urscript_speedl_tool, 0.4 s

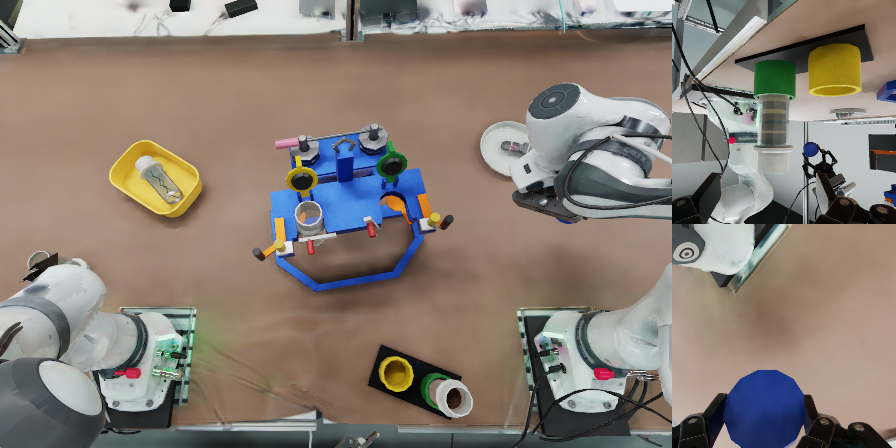R 501 744 291, 52 83 -19, -65 53 54, 62. L 82 768 -188, 78 24 58, -60 1 80, 76. Camera 934, -2 94 33, 100 2 0

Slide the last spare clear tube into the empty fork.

speedl(in_tool([0.112, -0.006, -0.034, 0.00, 0.15, -0.26]), a=5) # right
rq_move(187) # right
speedl(in_tool([-0.017, 0.033, -0.112, 0.12, 0.06, 0.02]), a=5) # left
rq_move(25) # left
